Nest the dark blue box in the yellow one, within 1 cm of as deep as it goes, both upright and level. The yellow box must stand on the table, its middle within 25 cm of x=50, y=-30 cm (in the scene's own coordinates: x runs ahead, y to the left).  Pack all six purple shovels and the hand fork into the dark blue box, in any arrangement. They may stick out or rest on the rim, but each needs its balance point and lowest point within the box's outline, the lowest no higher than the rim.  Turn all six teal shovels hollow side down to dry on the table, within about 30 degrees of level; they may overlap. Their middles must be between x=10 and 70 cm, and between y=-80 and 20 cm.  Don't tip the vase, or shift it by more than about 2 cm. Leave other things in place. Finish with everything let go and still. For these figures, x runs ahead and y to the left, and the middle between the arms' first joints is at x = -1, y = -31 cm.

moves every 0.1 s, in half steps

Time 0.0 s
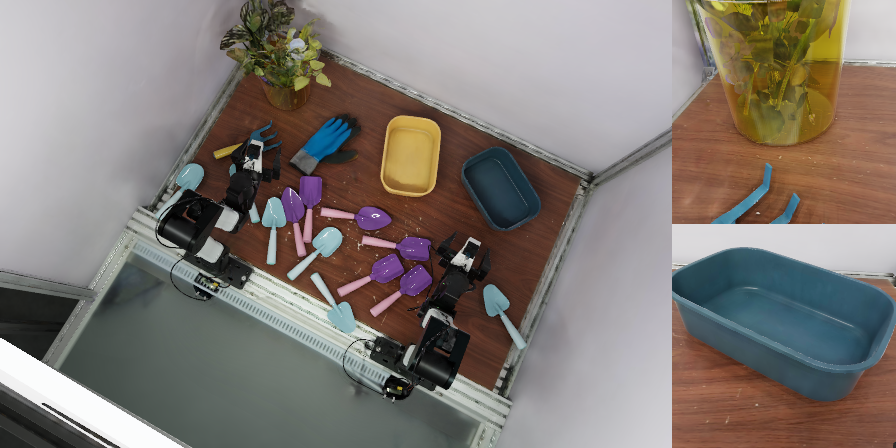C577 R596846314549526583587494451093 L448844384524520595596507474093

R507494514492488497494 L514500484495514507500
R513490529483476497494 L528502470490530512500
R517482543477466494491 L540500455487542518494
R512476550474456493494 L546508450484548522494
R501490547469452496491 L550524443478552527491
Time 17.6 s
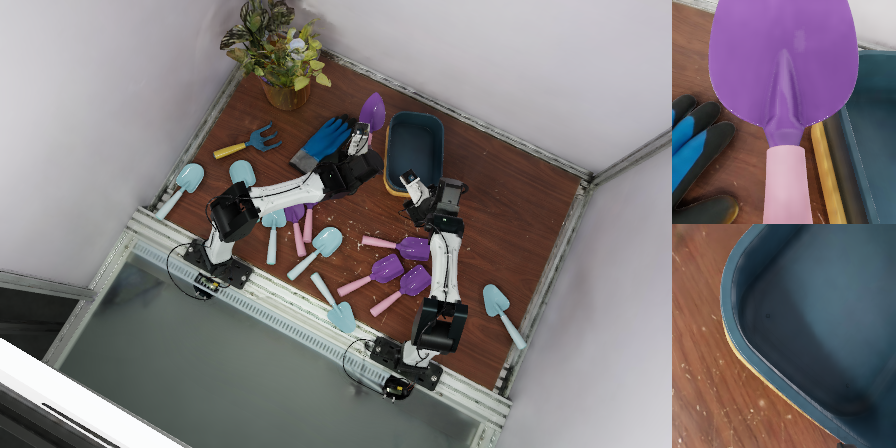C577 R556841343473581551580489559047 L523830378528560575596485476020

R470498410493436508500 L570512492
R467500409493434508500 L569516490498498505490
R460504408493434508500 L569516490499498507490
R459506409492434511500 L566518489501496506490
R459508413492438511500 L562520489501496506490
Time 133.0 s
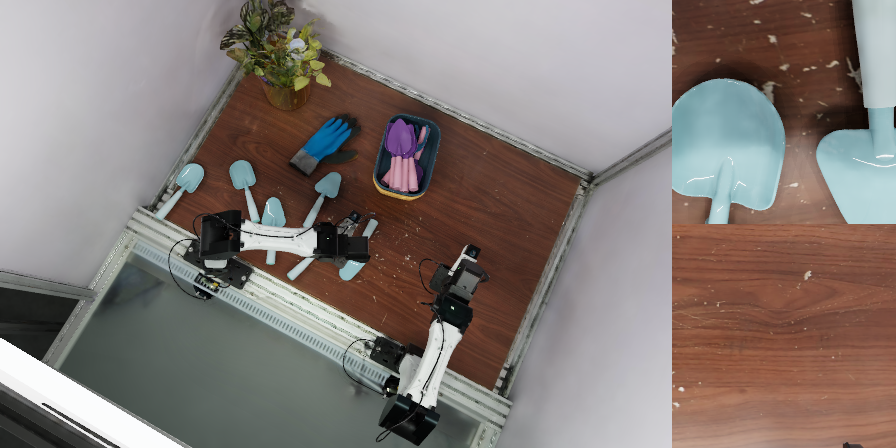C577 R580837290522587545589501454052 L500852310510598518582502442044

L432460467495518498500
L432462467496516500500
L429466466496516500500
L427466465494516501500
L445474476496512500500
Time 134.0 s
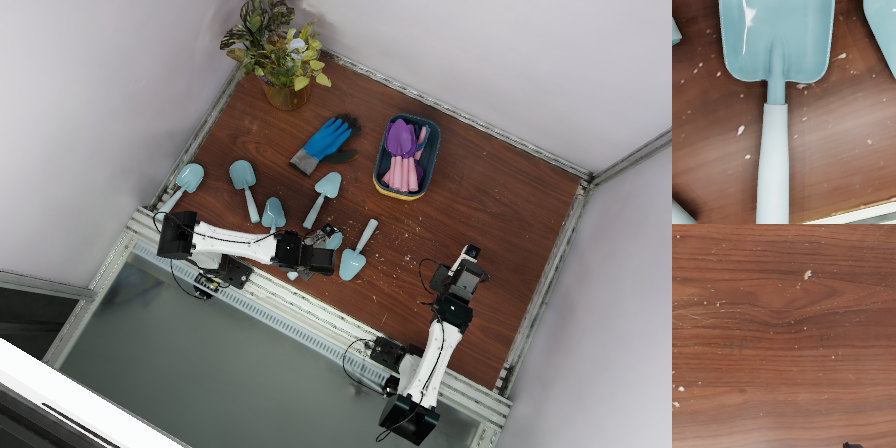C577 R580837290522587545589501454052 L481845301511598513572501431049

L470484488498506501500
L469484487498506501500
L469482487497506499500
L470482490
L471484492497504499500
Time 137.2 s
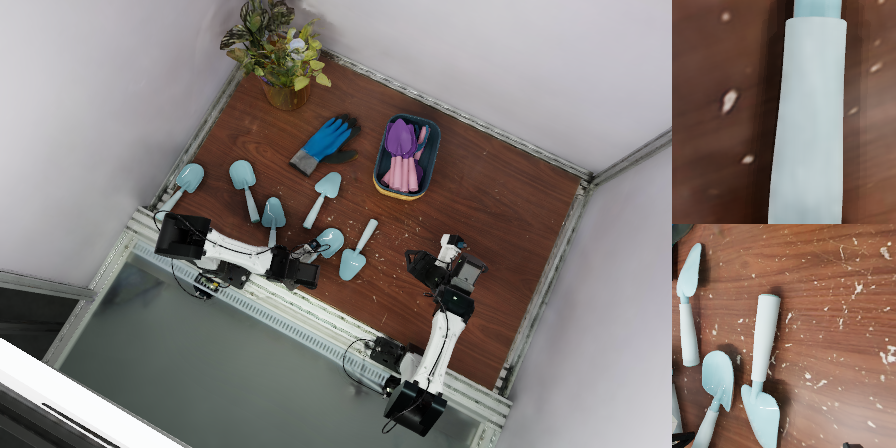C577 R552833301457568559567568470052 L470869296509599511569502427045

R421472533522486556500 L514504502500498496489
R423468534523488555500 L510504502501498497489
R426466535523488555500 L508506503501498497489
R428464534524488557500 L508504503501498497489
R436460532523488551500 L508474503498498496489
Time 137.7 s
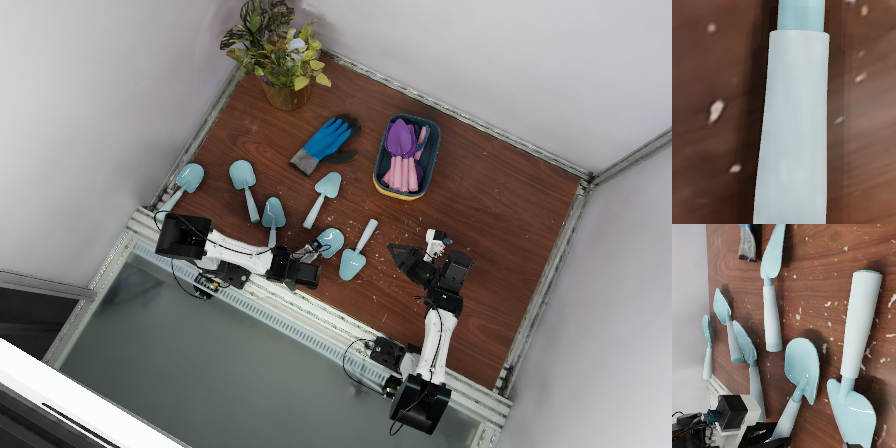C577 R538833305436546561542588479052 L471870296511599511569500427026

R444458531523488546500 L509444504496496493489
R451454527524490539500 L515416504495496489489
R446454527526490543500 L529400508486494476494
R440454528526488547500 L535404512479490468494
R437450530527488549500 L532424515475490463494
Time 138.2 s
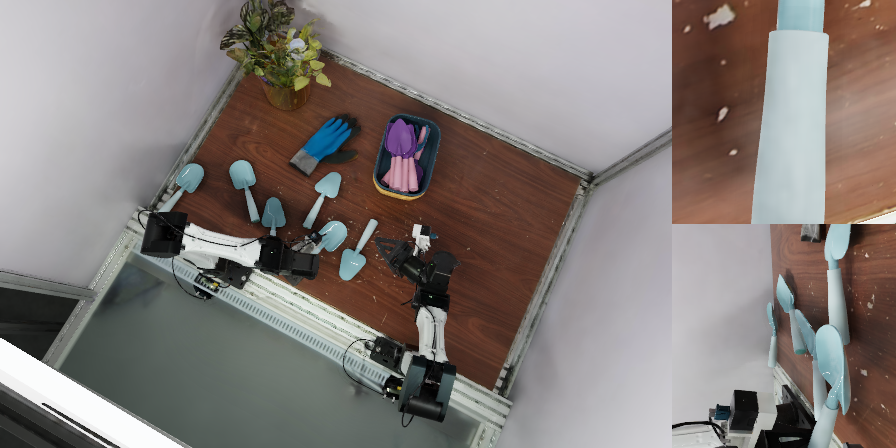C577 R528833310424524561517597484052 L475857298522597505572487432025

R437438530532488551500 L537436511473492460504
R454430521534490537500 L546446506470496454500
R469434509532492524500 L549454504469496453500
R484440499530496514500 L551456503469496451500
R493448495525498505500 L557452502469496448500
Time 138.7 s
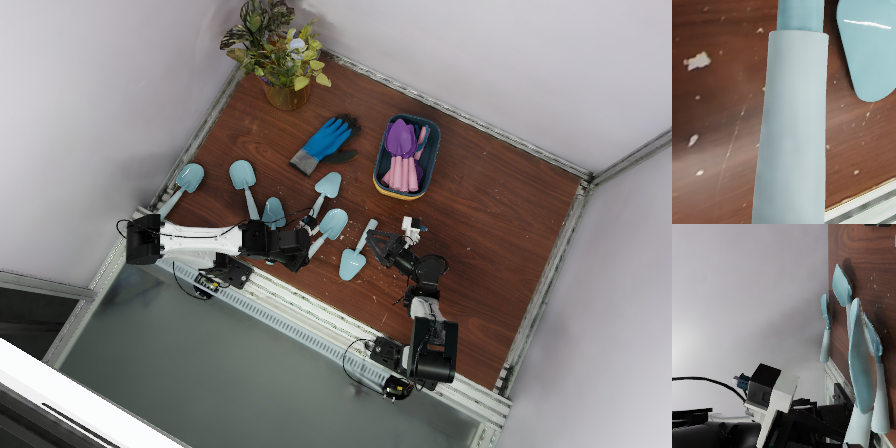C577 R522828314420504560500600493052 L480850301544589492572459444025

R495468494517498503500 L562446502469498444500
R494482492510498502500 L564440503470498441500
R495488494507498501500 L565436505472496440500
R495494494 L567432504471494438500
R498496496 L566428507470494437500
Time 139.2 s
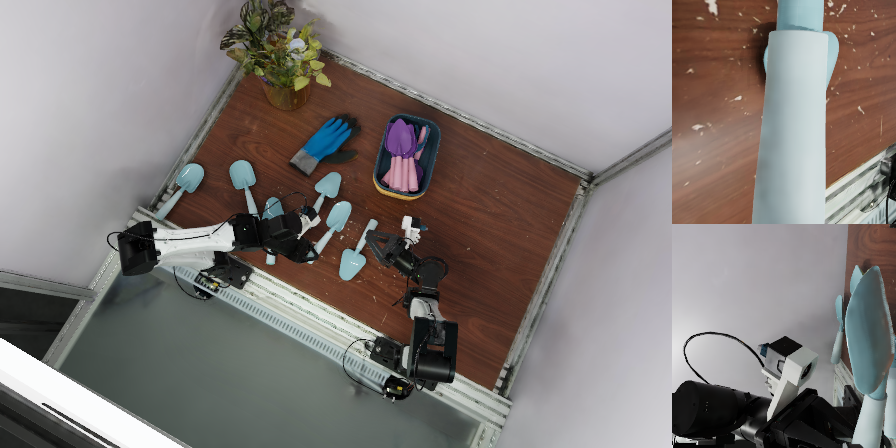C577 R522825314419500559499600498052 L487847303567572482562433459025

L567424509470494437500
L566418511471494434500
L568412510473494433500
L566410511473492433500
L563410513475492432500
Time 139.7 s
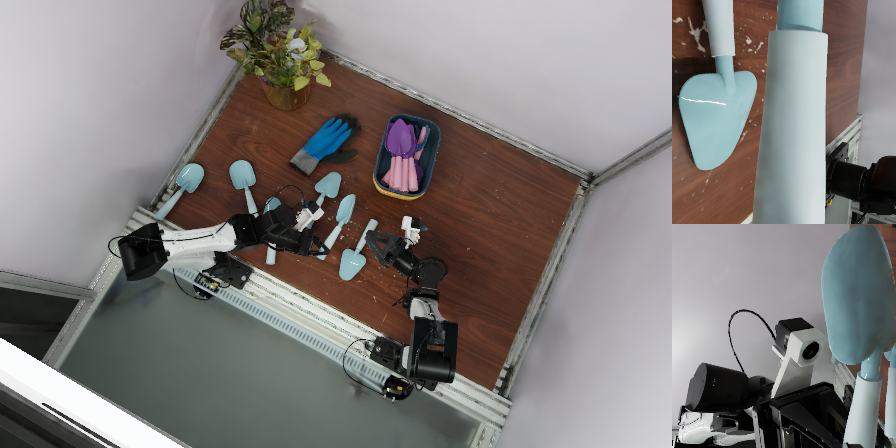C577 R522825313419500559499600499052 L496842306585548477544412479025

L548416511483496444500
L545412513485496445500
L542408512488496445500
L538418512487494448500
L527428509493496459500
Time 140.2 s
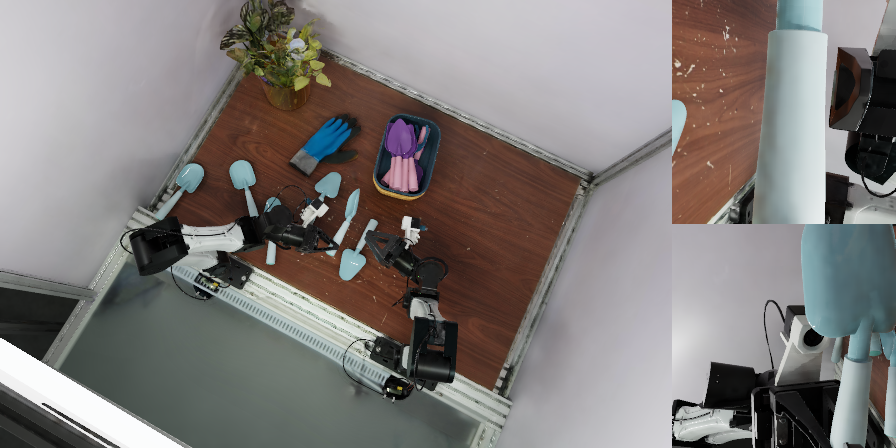C577 R522825313419500559499600499052 L502838308594527478527404494025

L524426508495498460500
L522426509498498461500
L521436507496498462500
L519440506495498464500
L517436507496496462500
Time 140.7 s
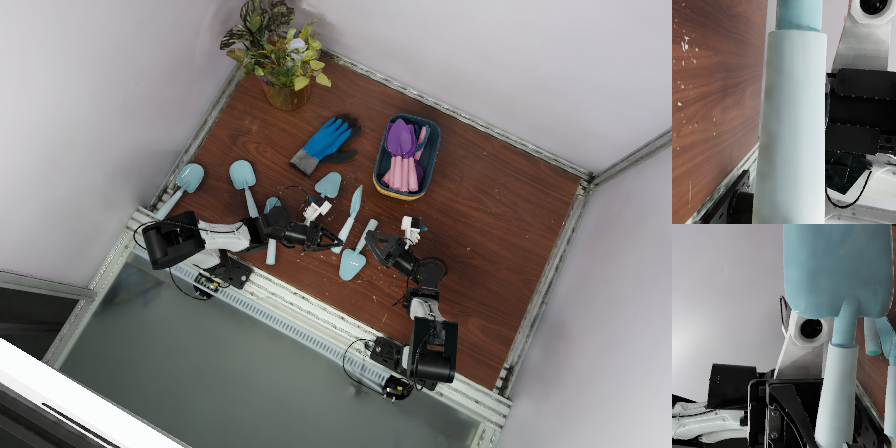C577 R522825313419500559499600498052 L505834309597515480516401501025

L514436506500496464500
L510440506503498470500
L505444502505500475500
L503450501505500479500
L503458501506500481500
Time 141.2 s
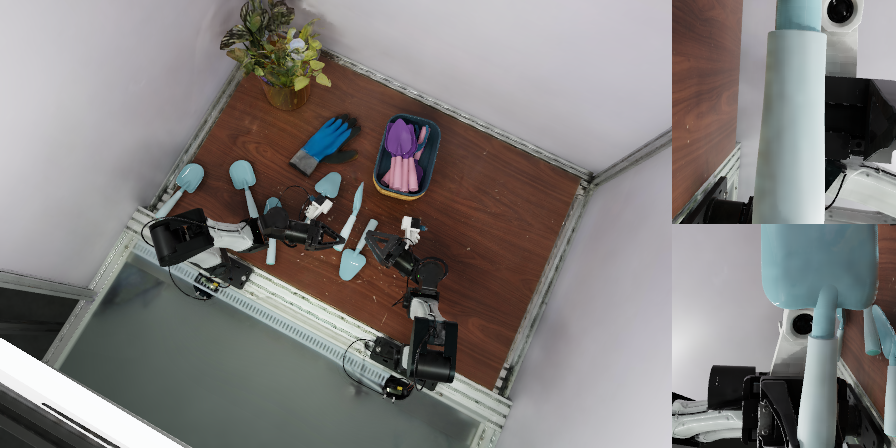C577 R522825313419500559499600498052 L507831310598508481509400503025

L503460501506500481500
L503464501505500484500
L503474501504500489500
L500486500504500494500
L500492500
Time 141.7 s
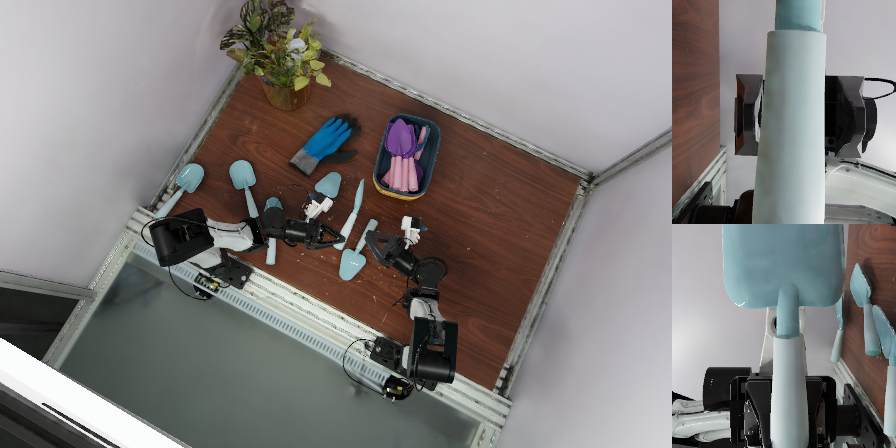C577 R522825313419500559499600499052 L507827310598501481502400501025

L500494500
hold
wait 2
R484498513
R469496522
R455496536
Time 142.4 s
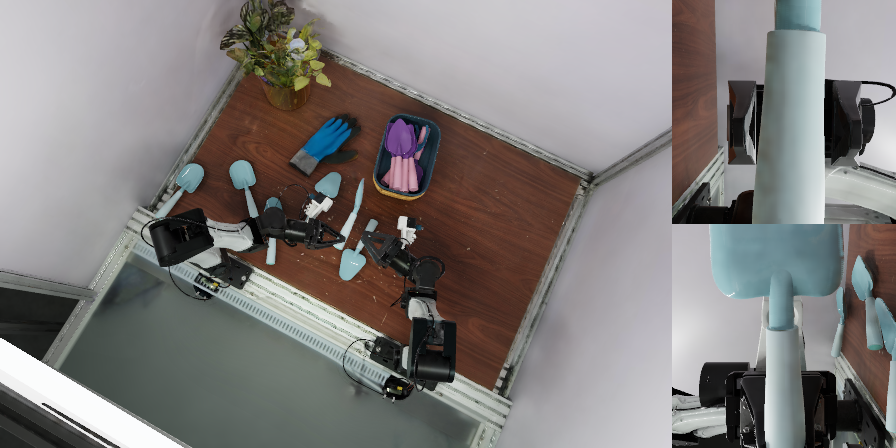C577 R518824313418500557499600499052 L507826310598501481501400501025

R457494548
R463500555497506499500
R464504554497508499500
R474504547497508499500
R481506539497508499500
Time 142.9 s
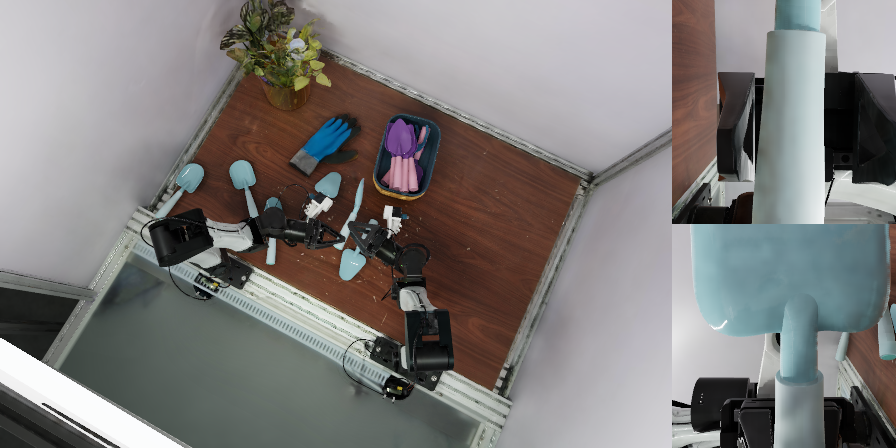C577 R509824319417500556500600499052 L507826310598501481501400500025

R494506528498508501494
R498504523498508501494
R501504520500506500489
R499500516500504500489
R498500514500504500489
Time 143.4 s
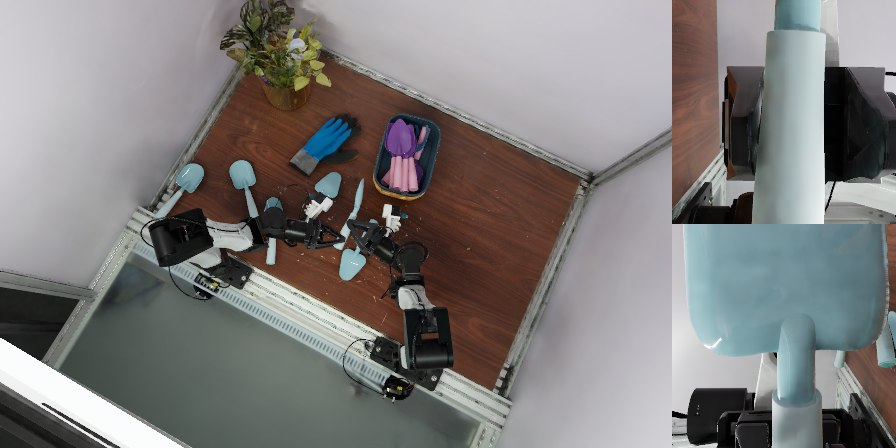C577 R509824321418501557500600498036 L507827310598501481501400500025

R498500514500504500489
R500498513501502502489
R500496509503502501489
R501492506503502501489
R501490502504500500489
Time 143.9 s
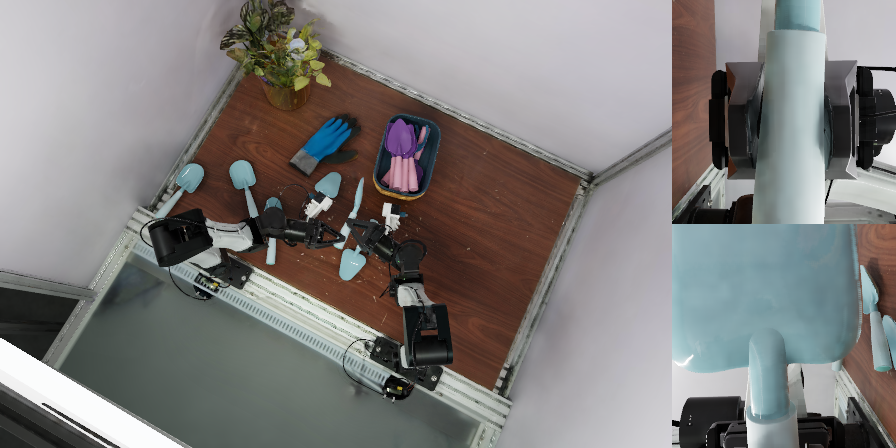C577 R509826322419502558500600496021 L507826310598501482501400500025

R501490502504500500489
R501490502504500500494
R501490502504500500494 L501504497
R501490502504500500494
R501490502504500500504 L501504497
R501490502
R500492500 L501504497
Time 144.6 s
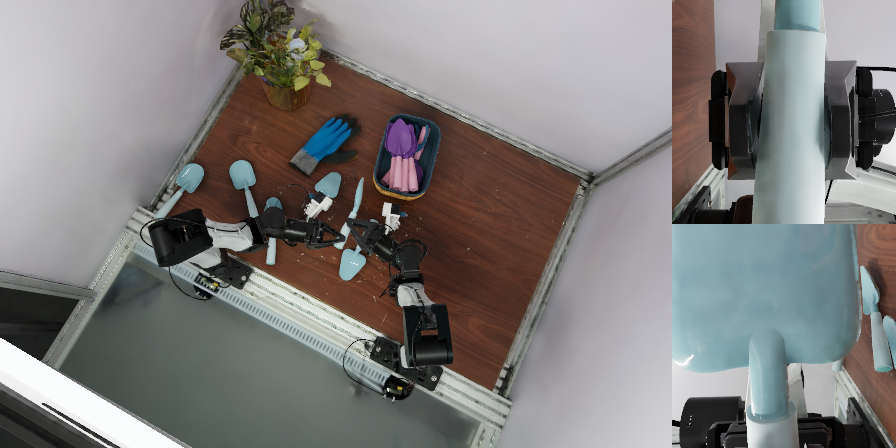C577 R509825322419502558500600497021 L507826311598501482500400500025

R500492500 L501504497498502501529
R500492500 L501504497498502501529
L501502497498500501518
R499510494 L500496500
R501514493494500501500 L500496500
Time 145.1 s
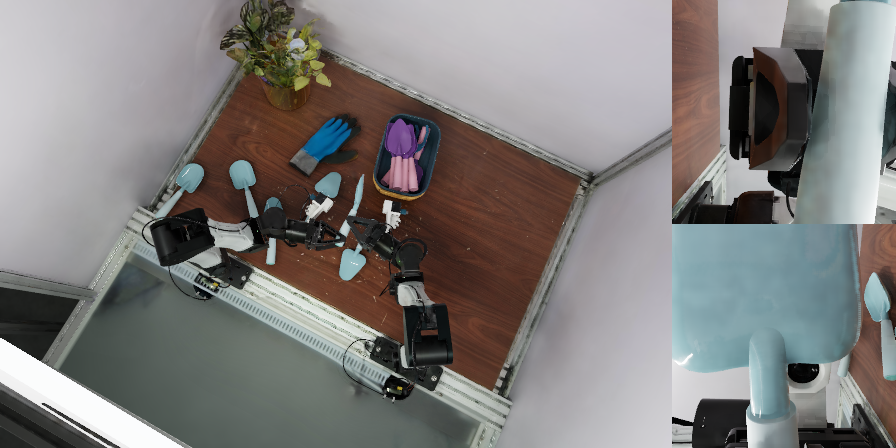C577 R509823323419499558500600501021 L507827310598502481502400501052

R500514491494500501500 L499494503
R501514493494500501500 L499496503
R499512494 L500496504
R519506484 L475496508
R537506470496500500500 L452496511
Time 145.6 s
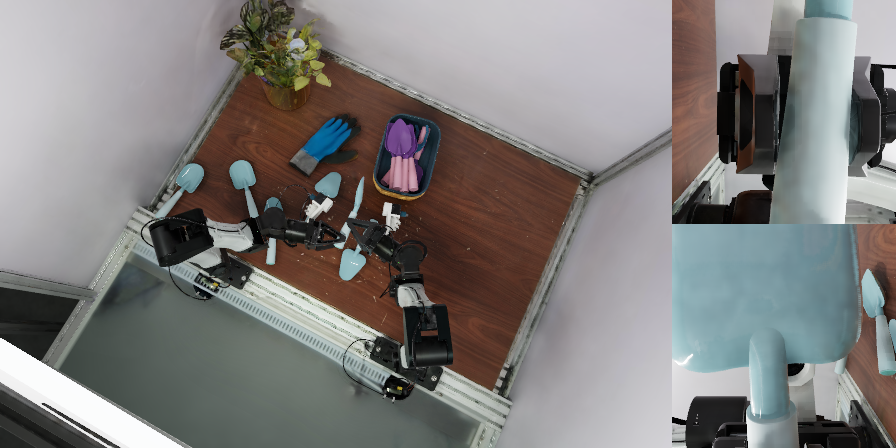C577 R510824322419500559500600499021 L506825310598500481500400500052

R547510460493500490500 L430502513501498506500
R550514457491498482500 L422520510501500515500
R540530455485494470500 L428538500501500533500
R534554456474494462500 L434560493501500551500
R529574456464494455500 L442580487501498564500
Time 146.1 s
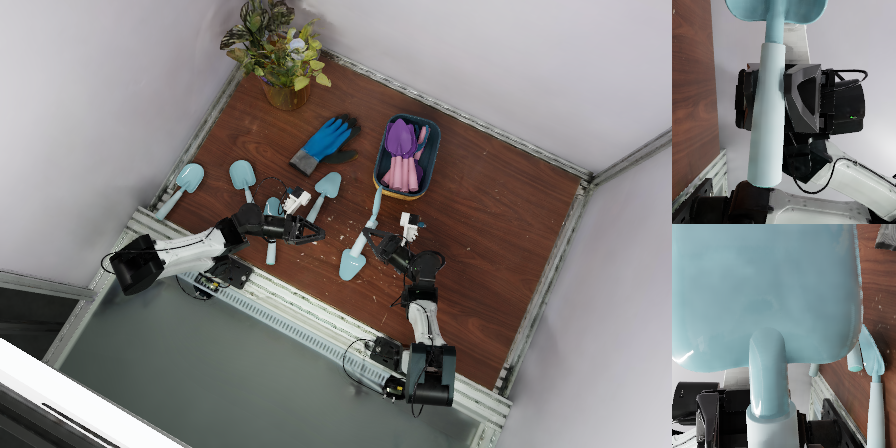C577 R520823315423512563514599498021 L493820312599504485503400495052

R529576456460496453500 L448586490499496574500
R533576454460496453500 L450590494501494578500
R536578451460498451500 L446590496501492578500
R536578448461500450500 L442590496503490577500
R538572447464500451500 L439582495505490576500
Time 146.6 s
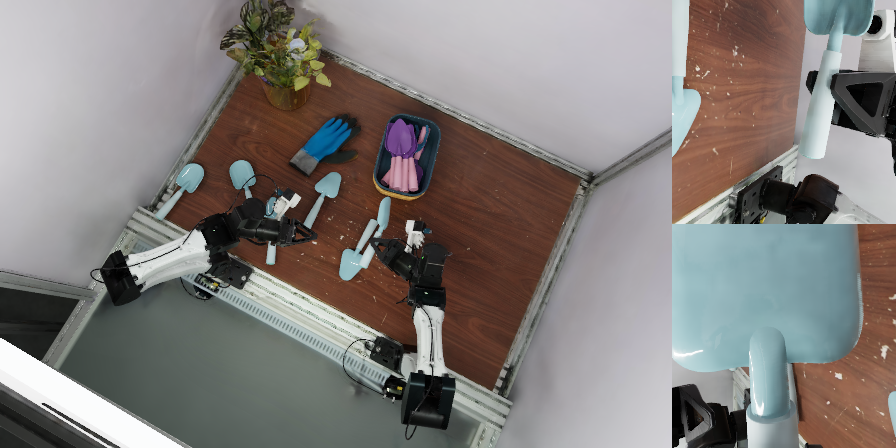C577 R526832309432544559542589482021 L485826311592539490538408493052

R540564446466500450500 L436572494507490572500
R544558449466500450500 L435564499510488569500
R544552449469500451500 L433562500510488569500
R544548449469500451500 L429562502511488571500
R544546449469500451500 L428556505513488570500
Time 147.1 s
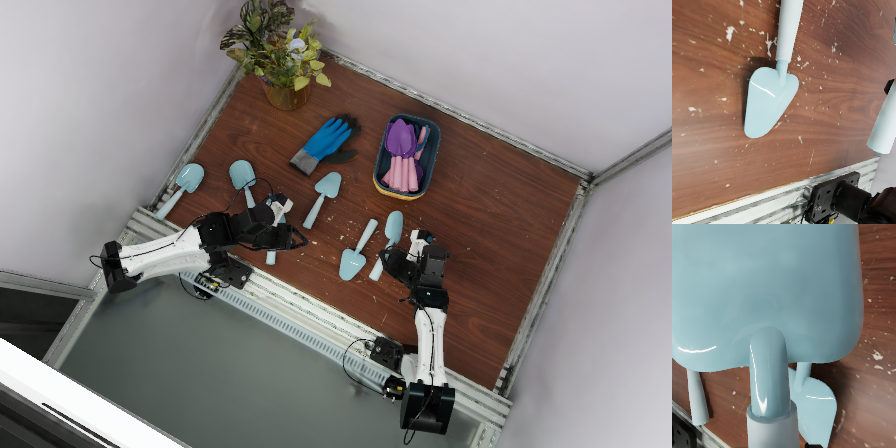C577 R534841302451570552565569468021 L477832309573568496568427490052

R542544450470500450500 L427552506514486567500
R544542449470500450500 L425548507514486567500
R545540448470502450500 L426544508514484567500
R547536452470504450500 L424540509514482567500
R548534453472504449500 L422538510514482567500
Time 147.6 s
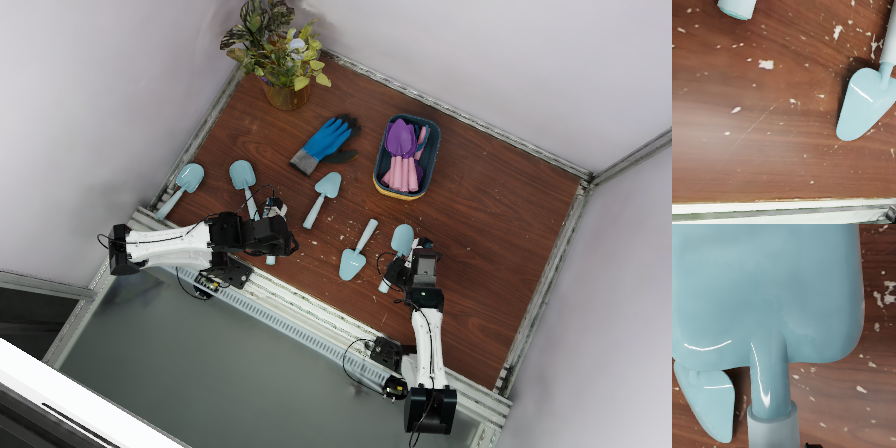C577 R541848295476588540582541459021 L469837308545589504589456489052

R547530456474504453500 L422536510514482563500
R545528460476504456500 L425530511513484556500
R542524463477504463500 L432522512514486549500
R529518469480504474500 L444516513510488538500
R526518471480504479500 L450514512510490533500
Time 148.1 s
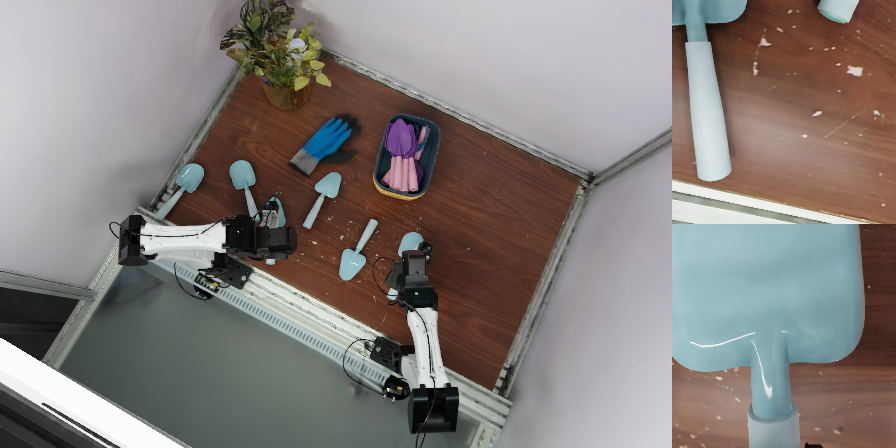C577 R547852291497594533588519456021 L462841308521597511598480493052

R521518471482504482500 L454512510509492531500
R520520472480504483500 L454510507509494531500
R519520470480504483500 L454510507509494531500
R518522469479504481500 L454510507509494531500
R519520466480504483500 L453508508507494532500
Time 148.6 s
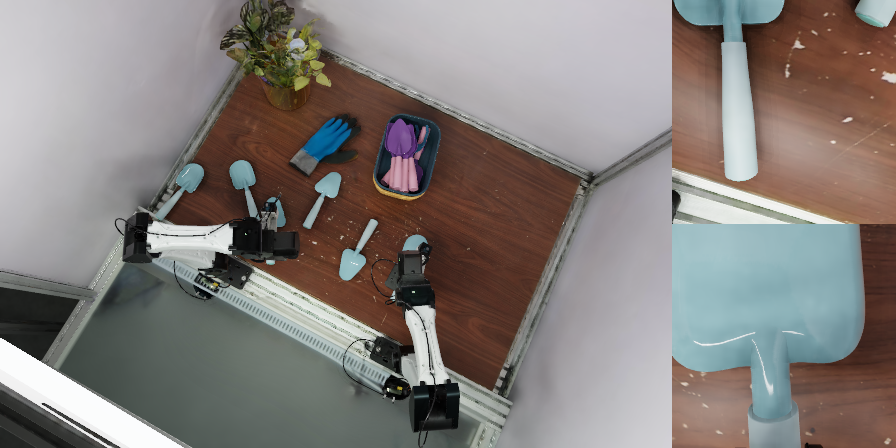C577 R550854289506595530589508455021 L459842307511599513599490495052

R516518470482504487500 L458506510506494526500
R512518471484504490500 L462504510506496521500
R509518473484504495500 L467502510506498517500
R506518472485504496500 L469502509506498517500
R507516474485504496500 L469502509506498517500
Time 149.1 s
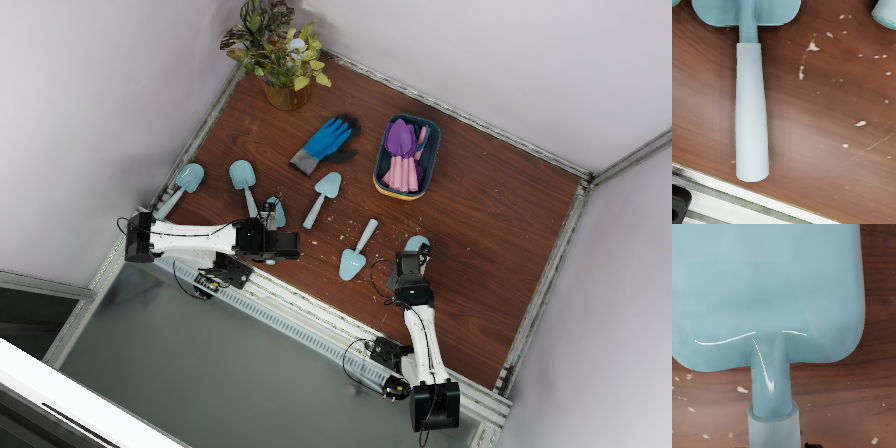C577 R551854289510595529589505455021 L458843308507599514600493496052

R505516475485504496500 L469502509506498517500
R504514478486502498500 L472502507505498515500
R503508483490502498500 L479500504503500510500
R502504490 L487500502501500506500
L494500501
